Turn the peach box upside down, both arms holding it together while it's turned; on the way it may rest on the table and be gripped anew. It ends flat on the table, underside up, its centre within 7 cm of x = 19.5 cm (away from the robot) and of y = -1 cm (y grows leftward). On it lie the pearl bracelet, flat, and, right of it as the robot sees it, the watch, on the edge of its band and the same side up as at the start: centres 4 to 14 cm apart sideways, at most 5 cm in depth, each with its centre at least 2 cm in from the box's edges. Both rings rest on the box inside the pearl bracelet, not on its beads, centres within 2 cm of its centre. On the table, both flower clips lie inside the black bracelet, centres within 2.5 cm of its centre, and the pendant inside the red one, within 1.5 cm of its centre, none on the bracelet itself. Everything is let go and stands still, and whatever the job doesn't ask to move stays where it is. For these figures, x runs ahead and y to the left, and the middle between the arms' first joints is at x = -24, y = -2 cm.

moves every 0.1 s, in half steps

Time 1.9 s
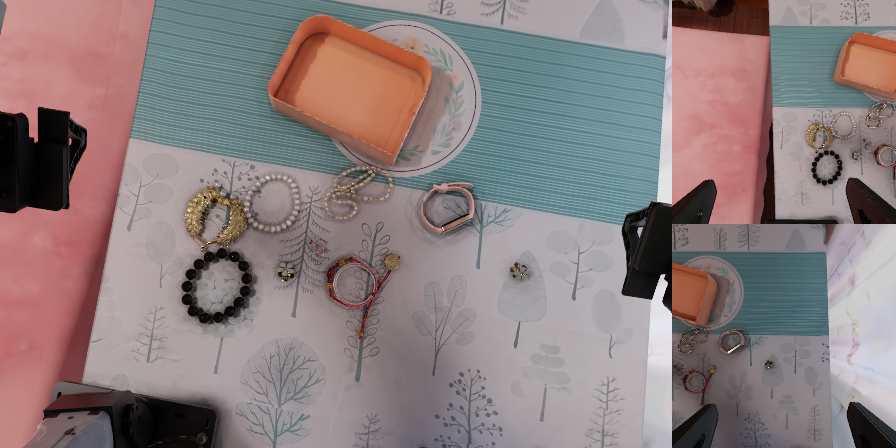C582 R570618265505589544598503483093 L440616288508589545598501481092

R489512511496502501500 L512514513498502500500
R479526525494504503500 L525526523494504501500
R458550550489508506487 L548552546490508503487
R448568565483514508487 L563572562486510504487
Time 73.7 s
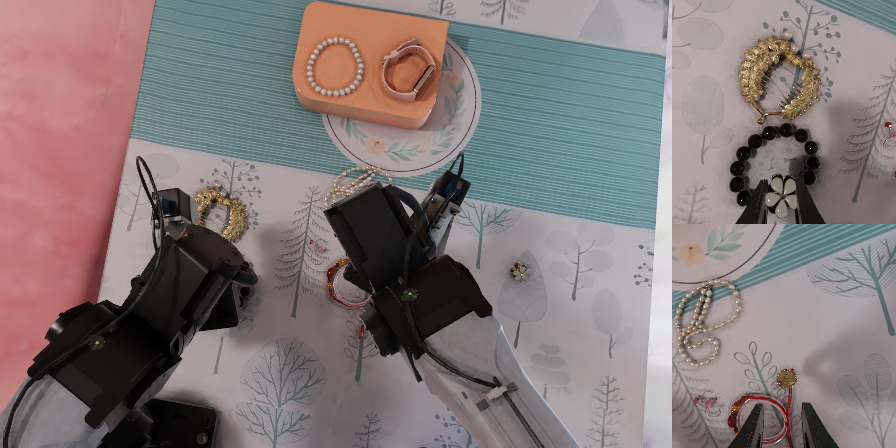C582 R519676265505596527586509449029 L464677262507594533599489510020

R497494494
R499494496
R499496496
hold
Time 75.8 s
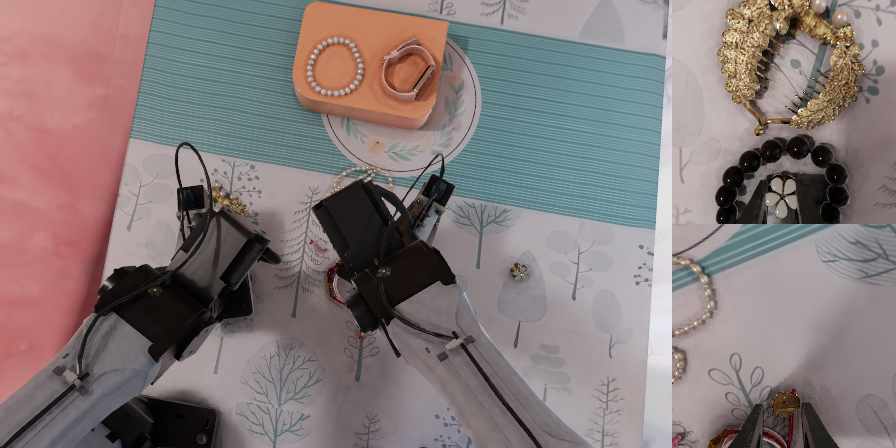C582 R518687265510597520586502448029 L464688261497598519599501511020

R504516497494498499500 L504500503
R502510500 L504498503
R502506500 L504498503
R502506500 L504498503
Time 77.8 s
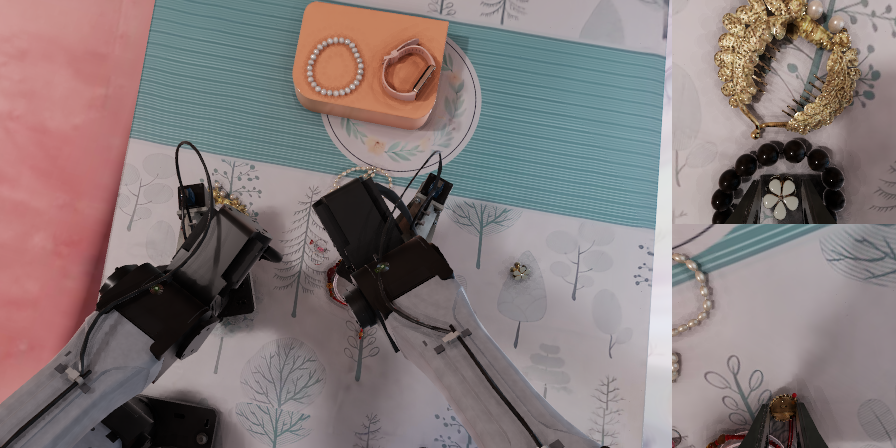C582 R518687266510598519586501449020 L464688262498598520599500512029

R502506498498500498504
R502506498 L500486502504500497500
R502506498 L503470506509500493500
R500490500500500502500 L503454506517500488500
R500474502504500503500 L503444506520500485500
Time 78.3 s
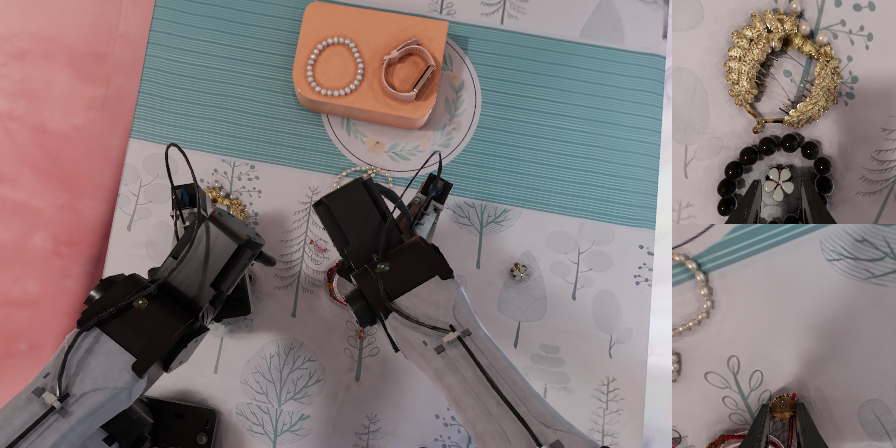C582 R518687266510598519586501449020 L465685262501597524599496512029

R499458504509500505500 L503446504520500485500
R497442506515500508500 L500450502518500485500
R518422502517490508500 L527460504509510493500
R544410496517478508500 L556468509504520499500
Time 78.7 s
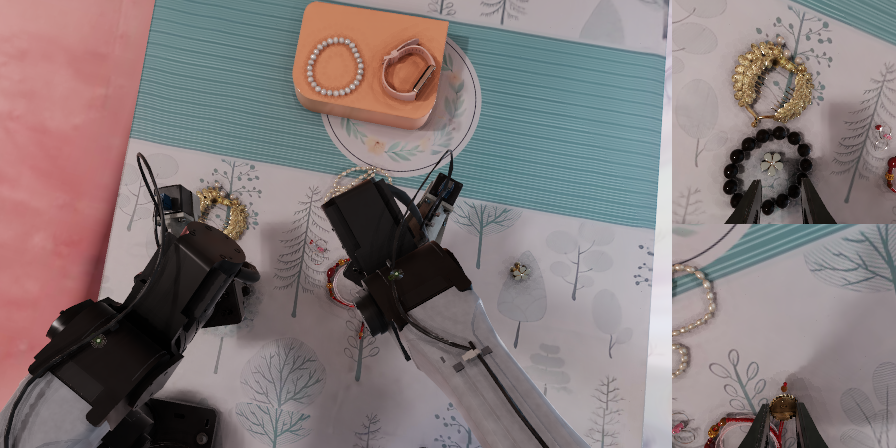C582 R521681265508597522586504450020 L467676263510594534599487508029

R577418484517464504500 L595484514497534506500
R593432471514452500500 L615498517495540509500
R576452468508452499500 L620504520497542508500
R549464475508454499500 L613504517499542508500
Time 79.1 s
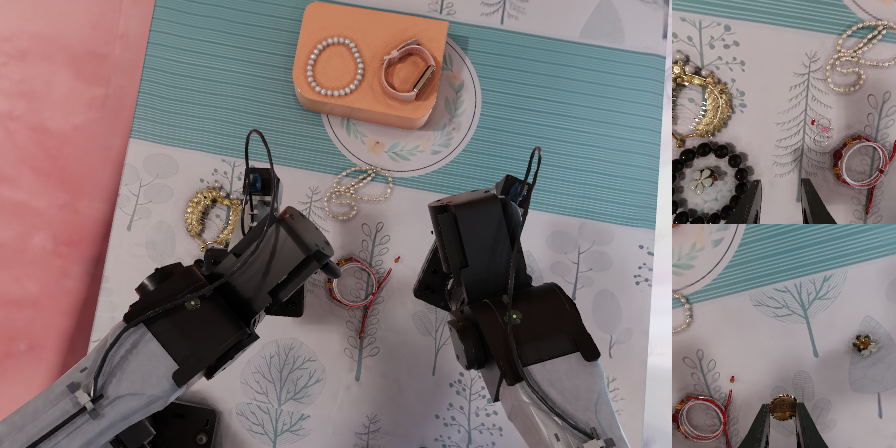C582 R536672262505596527591506460020 L483675265512595529599490490029

R516478484504464499500 L584504513499534506500
R500486488504474501500 L564502510501526504500
R491488493504484503500 L535502505500516502500
R493488493504490503500 L522500501500512500500
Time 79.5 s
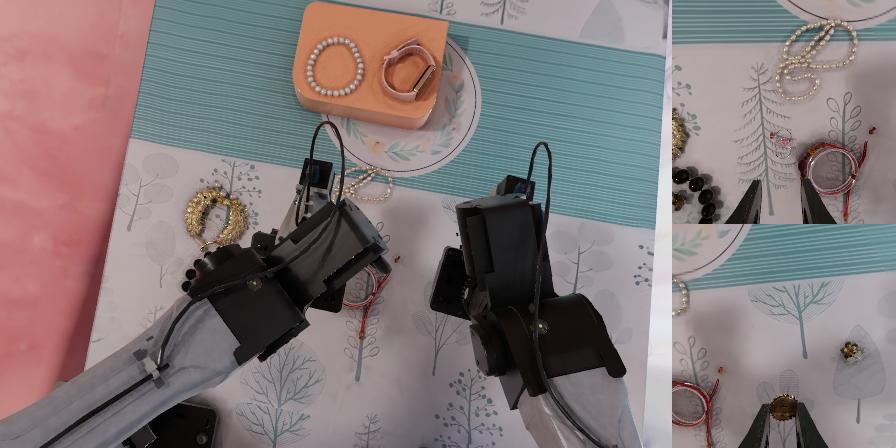C582 R539671261503596527596505473020 L494676267513595527597493477029

R493488495504494503500 L512500500500508500500
R493488495506496503500 L510500501500506500500
R495490495 L510500501
R496494497 L510500501
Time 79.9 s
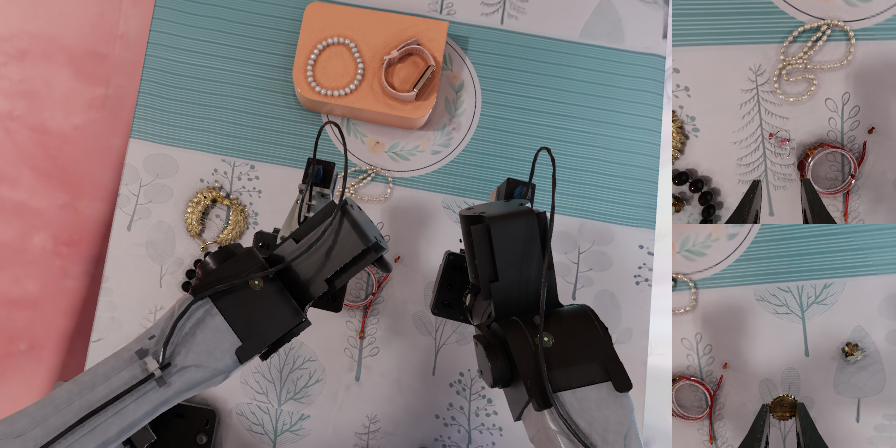C582 R538670261501595530597507475020 L494676267513595527597494475029

R498498498 L508500499
L506500499
hold
hold
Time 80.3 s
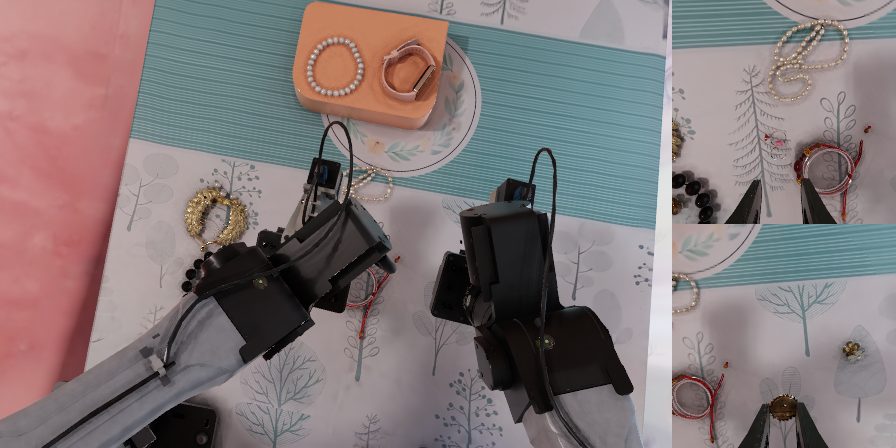C582 R538670260501595530597507475020 L495676267514595527596493474029

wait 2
L500520500494484501500
L500540500490468501500
L498554498487470506500
L494558497489478510500
